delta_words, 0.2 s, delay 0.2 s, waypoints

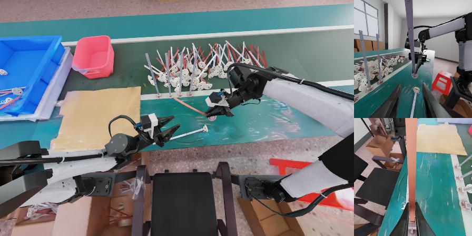R 133 465 204, -75 61 -25, -27 6 96, 10. L -14 409 147, 87 -13 48, 46 -15 -87, 38. Camera 610, -1 93 37, 100 1 0

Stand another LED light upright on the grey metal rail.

R left 50 up 16 near 24 tipnear 5 ccw 4 tipleft 7 close 10 L left 1 up 3 near 7 tipaway 1 cw 1 open 1
